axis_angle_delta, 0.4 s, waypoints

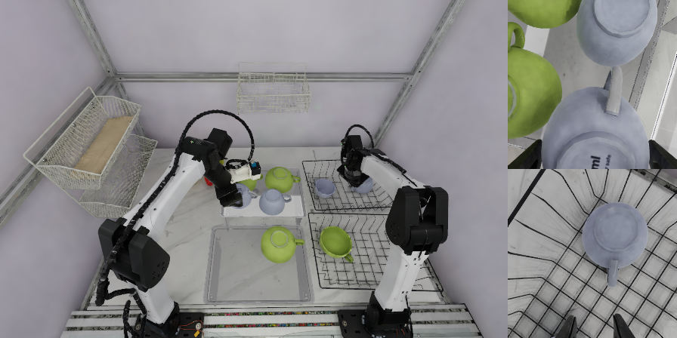R 477 -355 99, 34 -37 -87, -81 -58 -7, 31. L 336 106 209, 9 -38 -92, -97 -25 1, 81. Camera -55 59 796, 64 -1 -76, -1 -100 1

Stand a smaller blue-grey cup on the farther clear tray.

right position: -1.2 -1.2 -2.1; rotation: -0.03 0.82 -0.57 7.6; gripper: 3.1
left position: 0.0 0.0 0.0; rotation: -0.25 0.94 -0.23 0.1; gripper: 4.0
